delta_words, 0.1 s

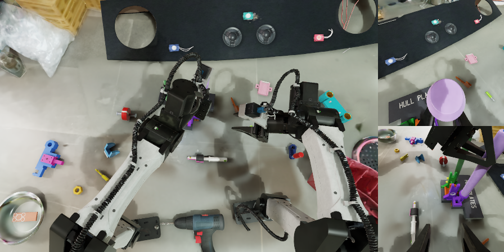R 143 602 209, -84 50 21, 19 -9 98, 38. L 43 573 300, 45 50 74, 86 -1 -51, 22. Camera 829, 0 95 31, 100 0 0

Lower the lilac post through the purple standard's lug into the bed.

R left 35 down 1 near 42 tipaway 4 ccw 19 tipright 7 close 1 L right 12 up 47 near 13 tipnear 1 cw 11 tipleft 2 close 22
